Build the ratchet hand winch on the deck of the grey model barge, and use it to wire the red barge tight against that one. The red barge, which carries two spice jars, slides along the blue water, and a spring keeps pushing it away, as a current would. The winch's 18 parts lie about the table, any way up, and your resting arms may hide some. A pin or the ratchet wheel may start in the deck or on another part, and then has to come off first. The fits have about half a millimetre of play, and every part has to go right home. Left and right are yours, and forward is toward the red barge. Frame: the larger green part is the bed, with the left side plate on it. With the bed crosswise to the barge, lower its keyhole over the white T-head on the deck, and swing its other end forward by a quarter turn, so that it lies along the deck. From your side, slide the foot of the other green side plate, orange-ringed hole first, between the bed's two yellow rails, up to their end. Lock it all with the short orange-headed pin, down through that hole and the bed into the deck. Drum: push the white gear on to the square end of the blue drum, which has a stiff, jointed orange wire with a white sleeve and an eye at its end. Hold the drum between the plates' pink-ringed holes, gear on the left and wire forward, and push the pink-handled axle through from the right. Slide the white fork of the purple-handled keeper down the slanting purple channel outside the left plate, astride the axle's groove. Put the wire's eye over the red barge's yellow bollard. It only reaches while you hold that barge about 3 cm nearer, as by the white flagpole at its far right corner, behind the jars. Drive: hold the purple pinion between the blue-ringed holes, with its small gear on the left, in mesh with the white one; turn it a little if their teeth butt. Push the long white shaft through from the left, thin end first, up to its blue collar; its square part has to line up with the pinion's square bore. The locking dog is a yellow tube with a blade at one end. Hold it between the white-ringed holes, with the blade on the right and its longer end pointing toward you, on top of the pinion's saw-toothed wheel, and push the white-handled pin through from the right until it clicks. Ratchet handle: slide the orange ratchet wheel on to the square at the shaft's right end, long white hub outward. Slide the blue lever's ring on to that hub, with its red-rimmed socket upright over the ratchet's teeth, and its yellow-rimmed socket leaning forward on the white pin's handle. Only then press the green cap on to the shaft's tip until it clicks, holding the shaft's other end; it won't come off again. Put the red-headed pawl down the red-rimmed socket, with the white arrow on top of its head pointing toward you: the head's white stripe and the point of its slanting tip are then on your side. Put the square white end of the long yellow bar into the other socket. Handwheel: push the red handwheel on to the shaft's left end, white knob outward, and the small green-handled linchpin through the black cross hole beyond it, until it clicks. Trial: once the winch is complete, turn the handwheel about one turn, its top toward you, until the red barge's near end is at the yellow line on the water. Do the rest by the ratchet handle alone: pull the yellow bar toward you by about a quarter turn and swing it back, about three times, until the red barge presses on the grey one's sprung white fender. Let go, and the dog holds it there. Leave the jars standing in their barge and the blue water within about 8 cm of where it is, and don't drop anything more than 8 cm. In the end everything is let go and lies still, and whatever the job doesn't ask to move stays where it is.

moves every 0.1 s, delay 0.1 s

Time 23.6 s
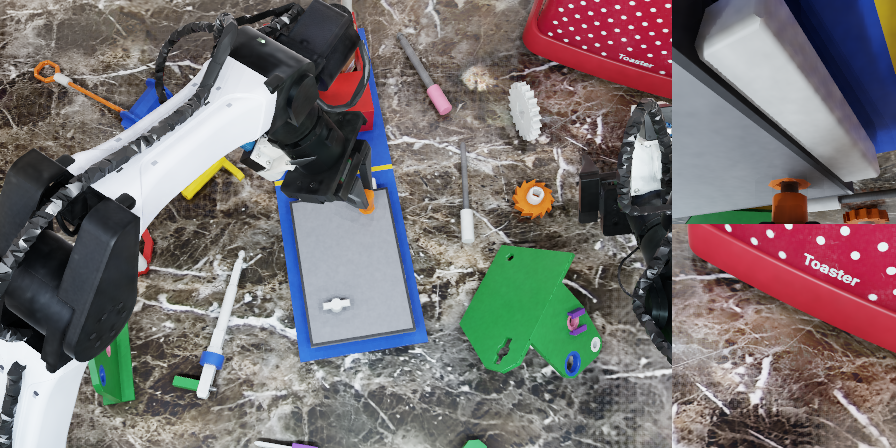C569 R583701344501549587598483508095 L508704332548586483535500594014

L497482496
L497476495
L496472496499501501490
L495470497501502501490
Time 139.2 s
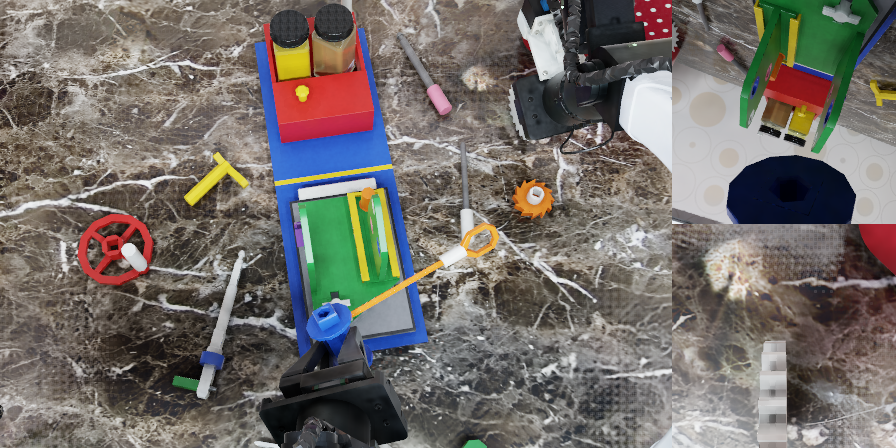C569 R558699359488591539596500529026 L501670286505558582407533482025

hold
R500500500500500500473
R500500500500500500473
R500500500500500500490
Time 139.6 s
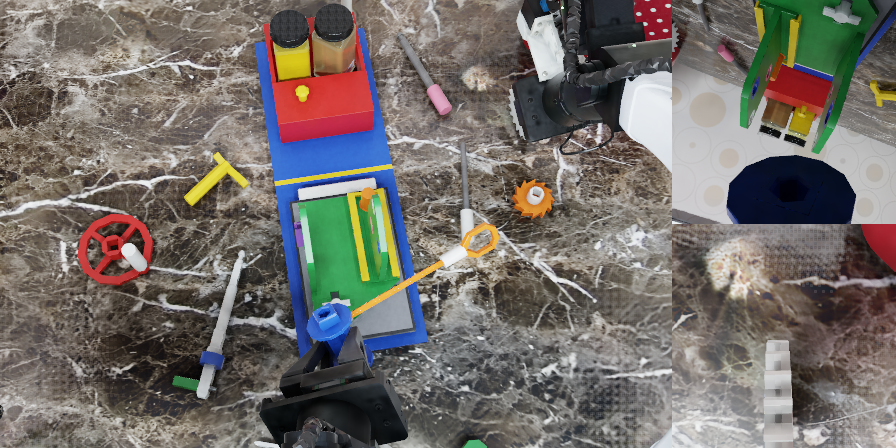C569 R558699359488591539596501529010 L501670286505558582407533482025

R500500500500500500491
R500500500500500500491
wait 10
R500501499
R500501498499500500491
R500495496498500500491
R500488494497499500491
R494473492498494500491
R487458490499489501491
R470441486506475503491
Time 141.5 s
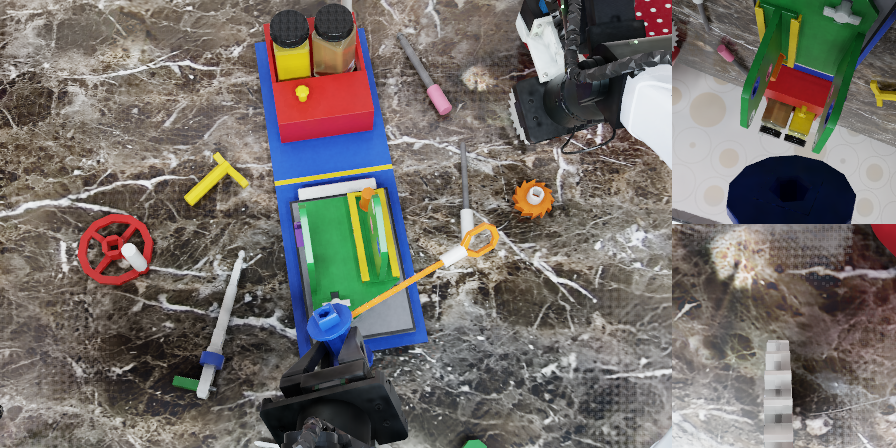C569 R557698357487593536595501531010 L501670286505558582407533482025

R454429479512463506491
R444421467518453507491
R440418462521449508491
R441422457524448508491
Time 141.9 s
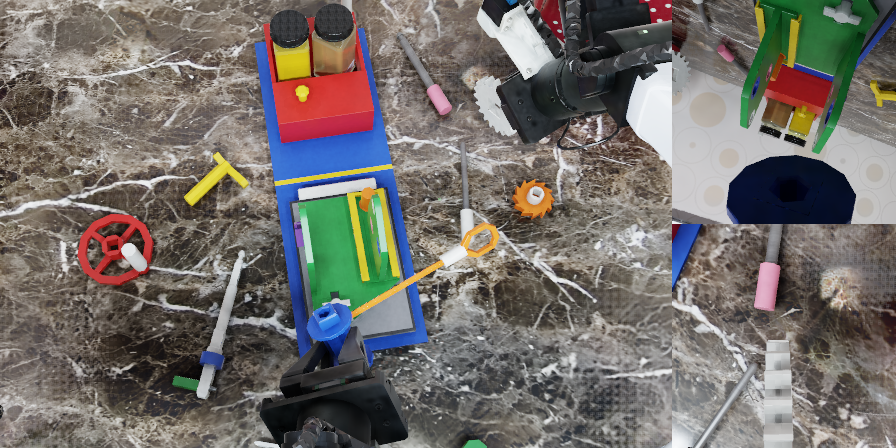C569 R545683351471588536579501561010 L501670286505558582407533482025

R442430453525448508491
R444438449526449508491
R447444446527449508491
R450450443528450508491
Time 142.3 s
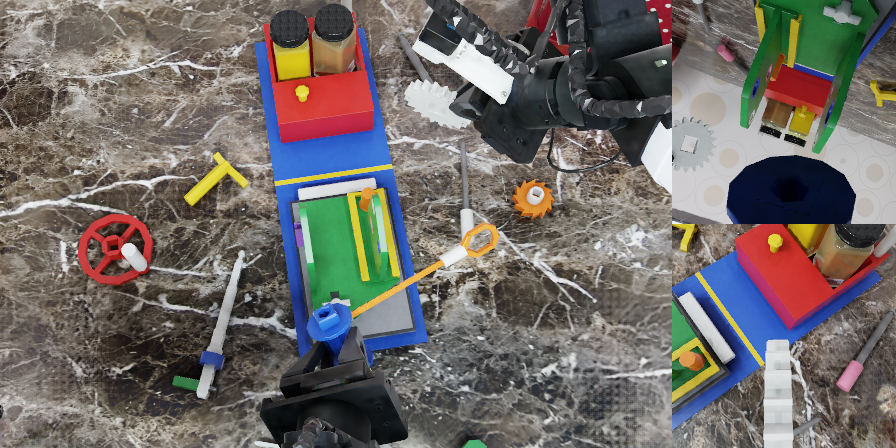C569 R528663339446576535540486591010 L501670286505558582407533482025

R452452442530451510491
R455454440532452511491
R457453439534453513491
R462454438535454515491
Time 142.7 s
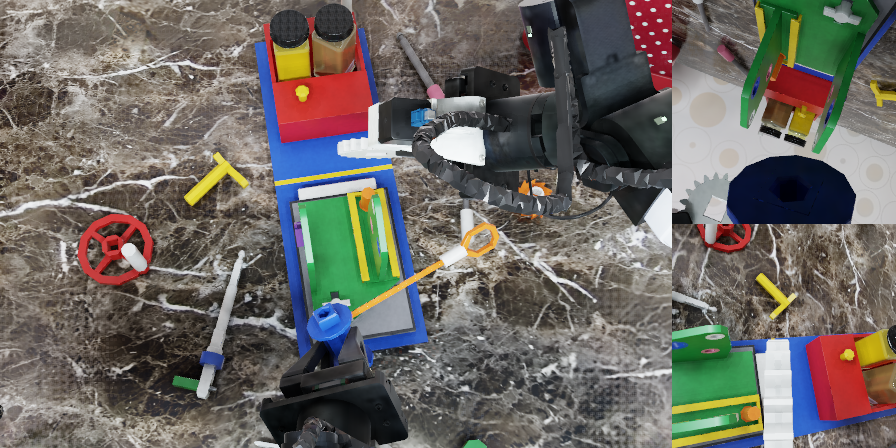C569 R514653323427564522496463593010 L501670286505558582407533482025

R466456437536455517491
R473466440535459518491
R477474443533463518491
R485493456525473515491
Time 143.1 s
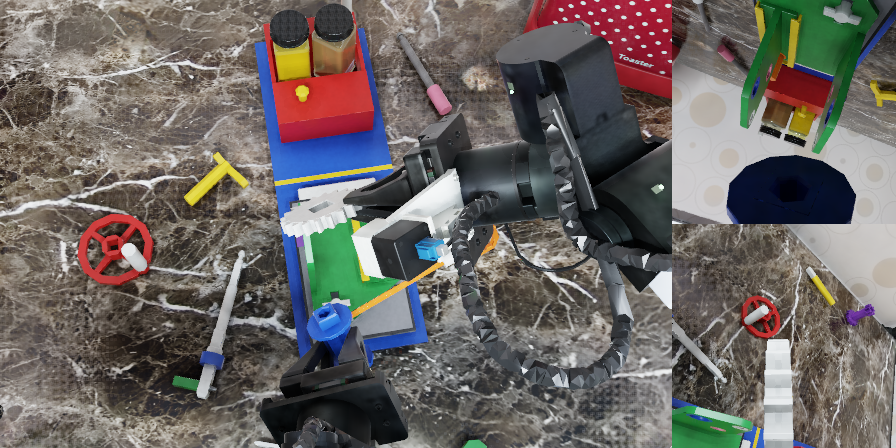C569 R504646305413550504466435568010 L501670286505558582407533482025

R490507469518481512491
R498516480510490508491
R502516485506495506491
R504508486504497505491
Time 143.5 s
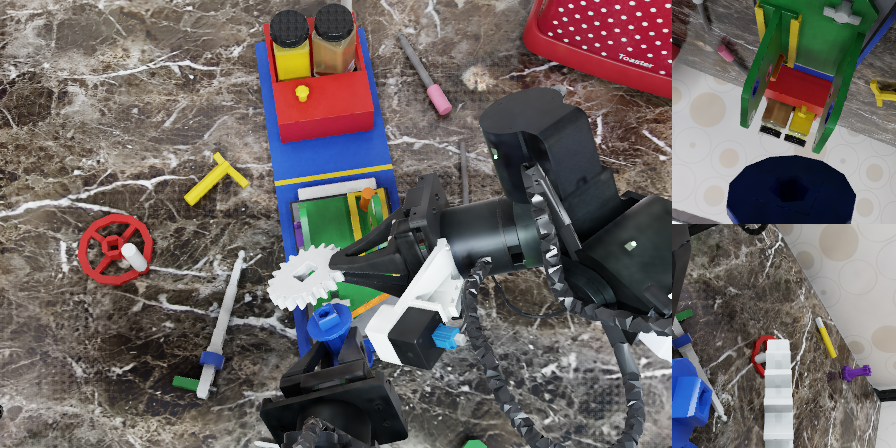C569 R501654296411544495460425553010 L501670286505558582407533482025

R505501485504497505491
R503492489504497505491
R501489492503497505491
R499488494502498504491
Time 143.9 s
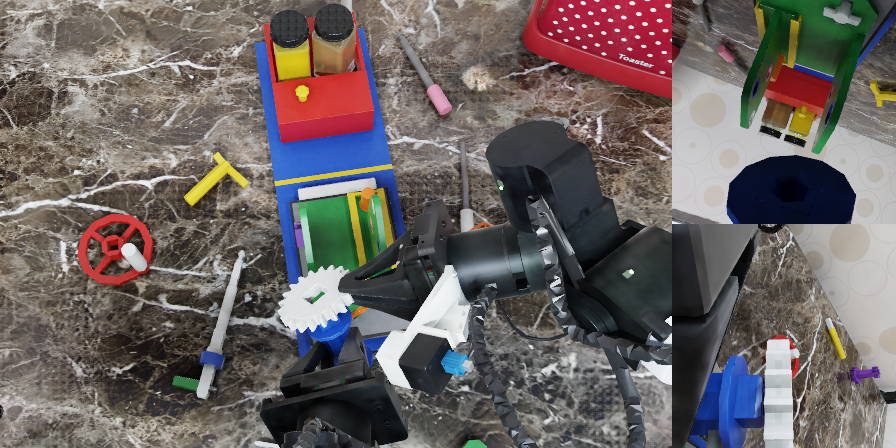C569 R503659294410544495460424552010 L501670286505558581407533482025

R500489494502498504491
R500489494501498503491
R500489494501498503491
R500490495501498503491
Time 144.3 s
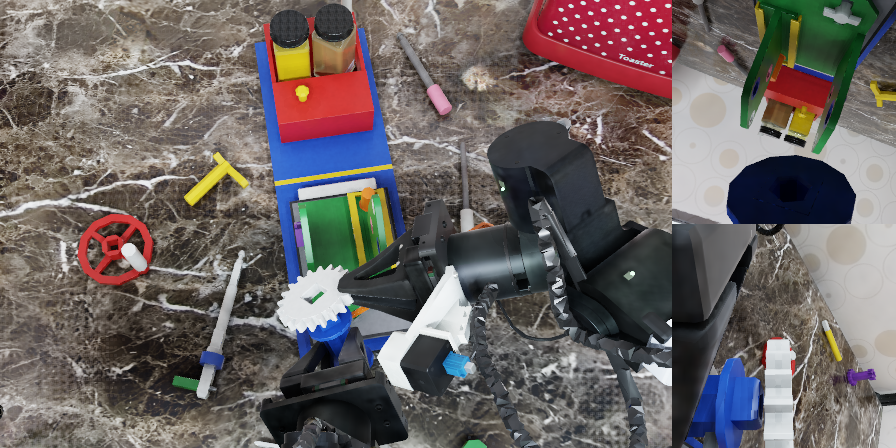C569 R503658293410543494461423550010 L501670286505558581407533482025

R500493496
R499495498
R499498499
hold
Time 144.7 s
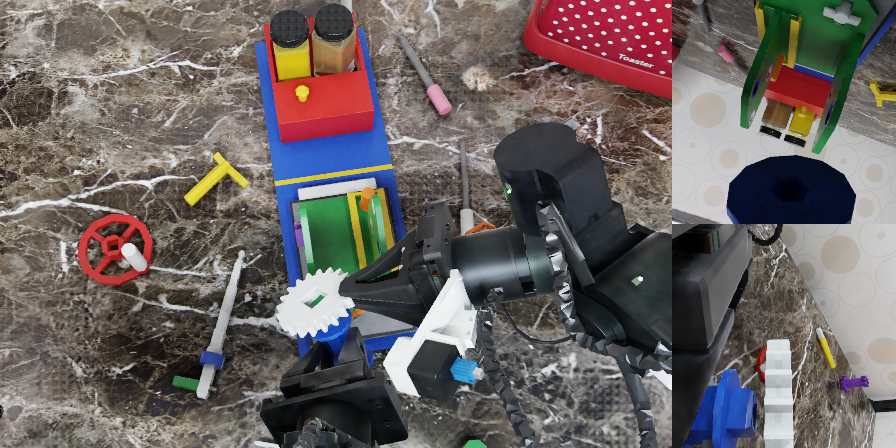C569 R503656292409541493461422549010 L501670286505558581407533482025

hold
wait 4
R498494507499503500491 L497502502496497497490
R496488513498505500491 L495505503492493494490
R497478529496515503491 L493506502485486489490
